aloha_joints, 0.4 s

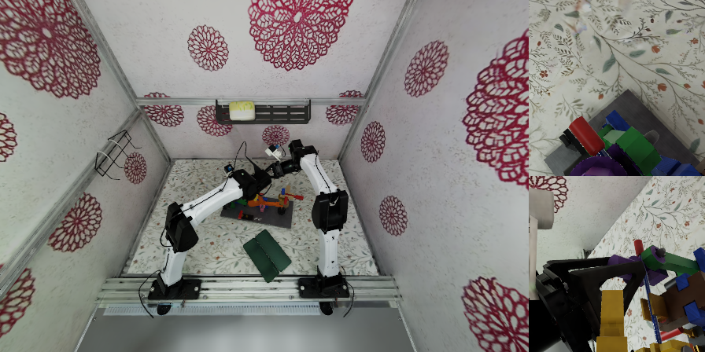R joints 11 122 120 -74 -72 -21, 396 -61 274, -11 94 -33, 60 -20 -77, 14. L joints -48 120 118 -82 -47 -84, 370 73 209, 58 44 -68, 60 -80 0, 48. Camera -118 -61 887, 64 -1 -77, -1 -100 0
[-0.841, 2.091, 2.062, -1.432, -0.821, -1.462, 0.56, 0.195, 2.126, 2.090, -1.299, -1.251, -0.359, 0.16]

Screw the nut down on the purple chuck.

[-0.846, 2.123, 2.110, -1.495, -0.868, -1.479, 0.56, 0.195, 2.126, 2.090, -1.299, -1.251, -0.359, 0.00]
